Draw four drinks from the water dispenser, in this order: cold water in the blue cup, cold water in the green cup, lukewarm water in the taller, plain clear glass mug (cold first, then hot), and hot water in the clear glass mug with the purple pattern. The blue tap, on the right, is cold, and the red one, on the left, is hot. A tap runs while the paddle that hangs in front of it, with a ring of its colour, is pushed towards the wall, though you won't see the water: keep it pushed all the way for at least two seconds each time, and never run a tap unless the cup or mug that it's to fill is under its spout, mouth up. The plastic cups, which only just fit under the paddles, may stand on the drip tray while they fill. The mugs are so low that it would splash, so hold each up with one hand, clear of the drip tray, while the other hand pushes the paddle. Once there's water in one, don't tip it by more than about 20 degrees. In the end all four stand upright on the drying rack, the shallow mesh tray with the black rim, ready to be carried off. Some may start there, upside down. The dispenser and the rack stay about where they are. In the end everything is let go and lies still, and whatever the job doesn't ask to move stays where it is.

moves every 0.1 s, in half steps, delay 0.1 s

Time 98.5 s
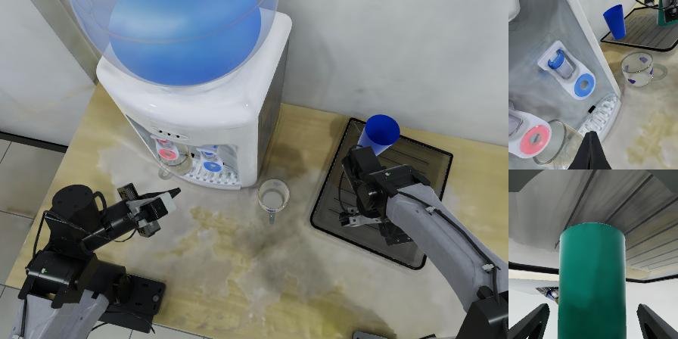C570 R588680297569572509488498599091 L464664300576534555538545419000

R506512500495502497500
R506512500
R506512500
R504510501
R502504501
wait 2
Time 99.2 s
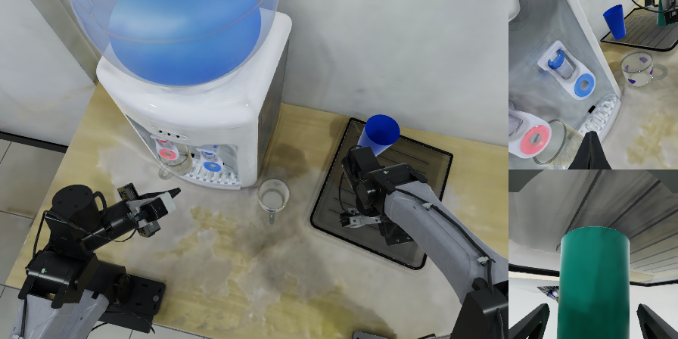C570 R589682297570571507489501599091 L464664300576534555538545419000

hold
R501498502500500500460
R501500502500500500460
R501500502500500500472
R499500502500500500478
R499500502500500500478
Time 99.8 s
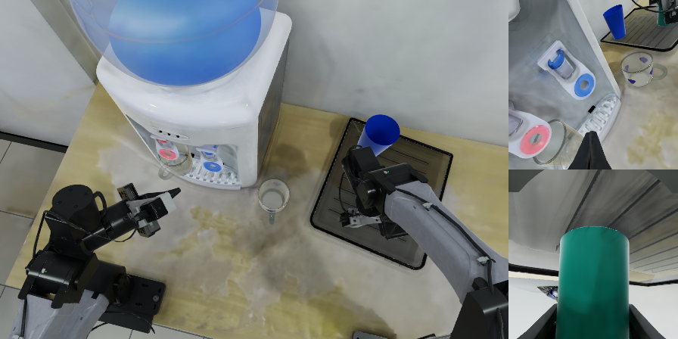C570 R589682297570571507489501599065 L464664300576534555538545419000

R499498502500500500478
R499498502
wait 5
R498482501
R500464500
R499444498
R502428491
R495422483497500505490
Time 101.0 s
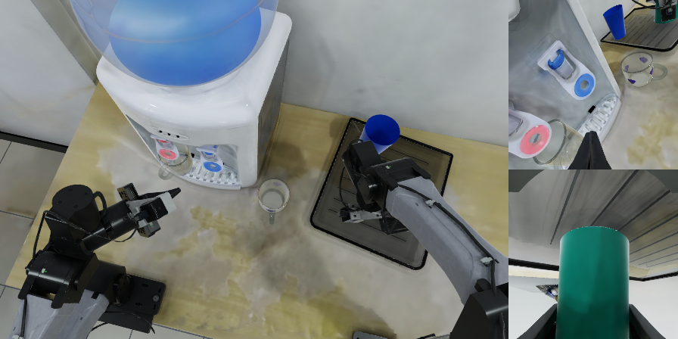C570 R589677299570571508489499599065 L464664300576534555538545419000

R490420474498502509490
R471432463500504523490
R451448453500506535490
R433464446501510548490
R416472445503512555490
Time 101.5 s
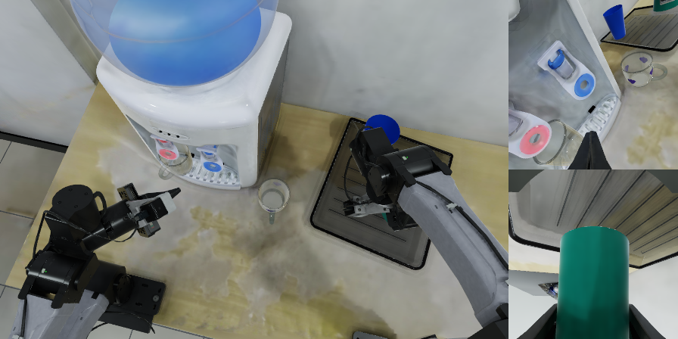C570 R586667297562578507492497600065 L464664300576534555538545419000

R407476443504512559490
R403476444505514561490
R404478446505514563490
R400482447504514565490
R398486450505514567490
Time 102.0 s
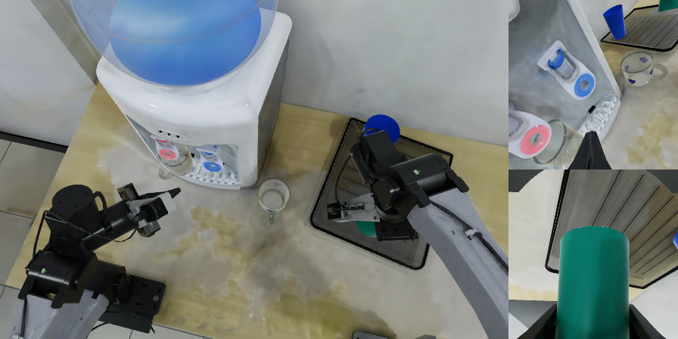C570 R574665291540591507498493600065 L464664300576534555538545419000

R398494448505514567490
R396504448505514567490
R392508456506514567490
R386510466509514570490
R386510472510514572490
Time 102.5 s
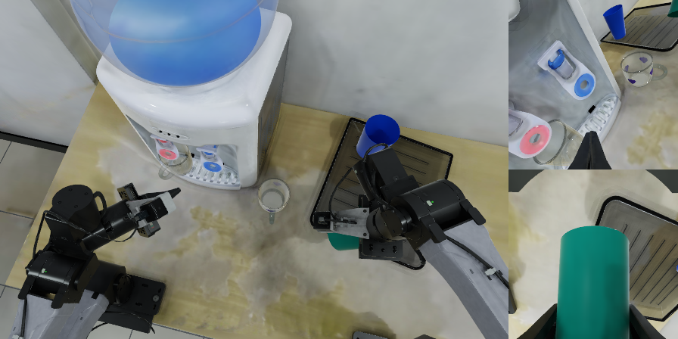C570 R560668282507599507510492599065 L464664301576534555538545419000

R385510474512514573490
R382508479512514573490
R379506482515512575490
R377504485516512577490
R378504487516512577490
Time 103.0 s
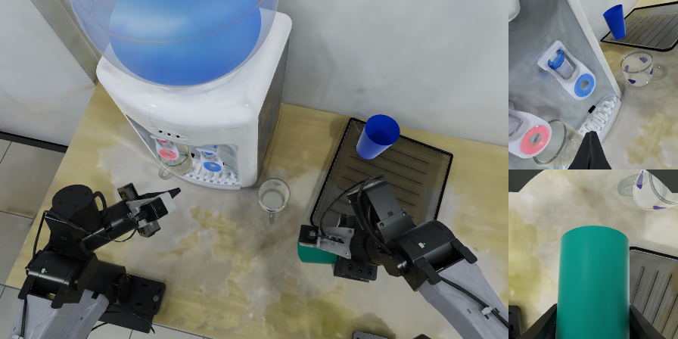C570 R546677274477597511521494598065 L464664301576534555538545419000

R378500489516512579490
R377496493516512579490
R378492495517512581490
R381484498518510578490
R386476501519510576490
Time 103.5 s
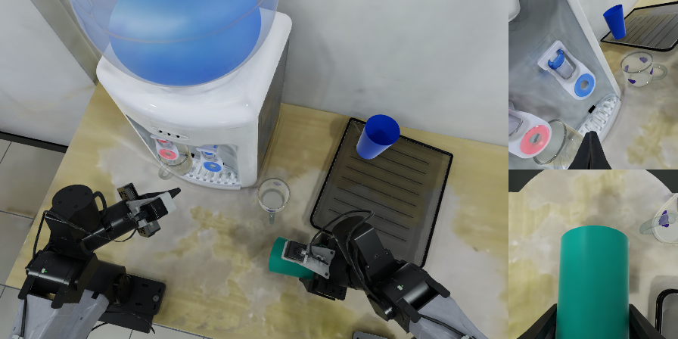C570 R532690267451586517532499595065 L464664301576534555538545419000

R396468507520508569490
R409464509520504563490
R425462513518502555490
R441468511514500544490
R450468508513496538490
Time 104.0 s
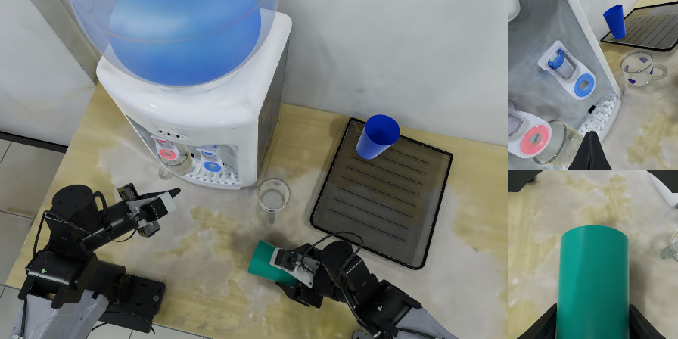C570 R522696267436573525538502592065 L464664301576534555538545419000

R457470504513494532490
R465474500512492528490
R468476497509492524490
R471480494508492523490
R474486491505492519490
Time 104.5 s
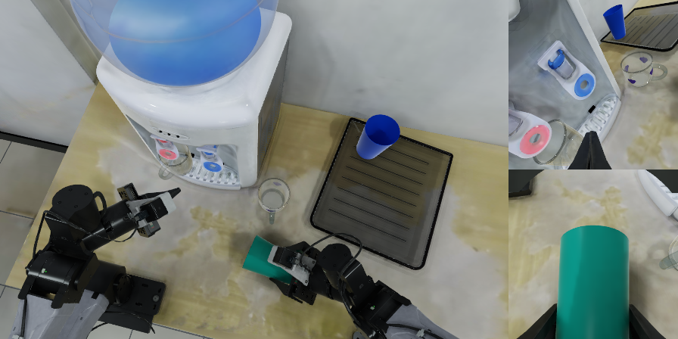C570 R520697269433569528540502592065 L464664301576534555538545419000

R478488488505490517490
R479486485504490515490
R481484485502490516490
R482484482502492514490
R482484482502492514490
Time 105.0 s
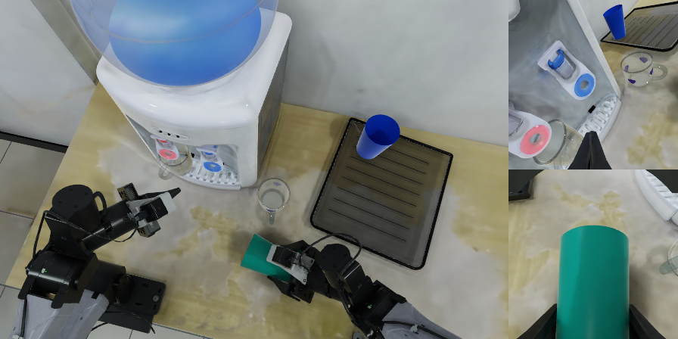C570 R519698270431566529540501592065 L464664301576534555538545419000

R484484482502492514490
R485484483502492514490
R485484483501492512490
R485484483501492512490
R485484483501492512490
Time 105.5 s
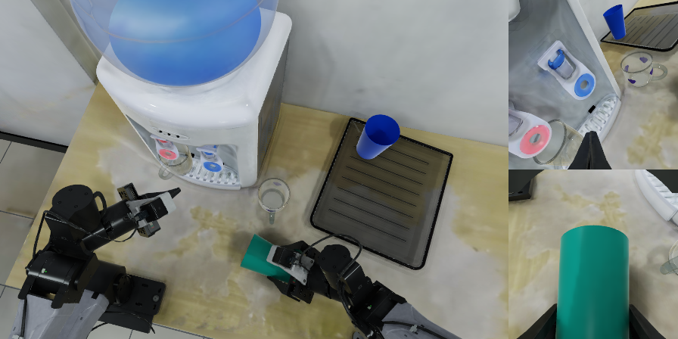C570 R519698269431566529539501592065 L464664301576534555538545419000

R485484483501492512490
R485484483501492512490
R485484483501492512490
R485484485501492512490
R487484489501492510490
R488482495503494510490
R489482499502496508490
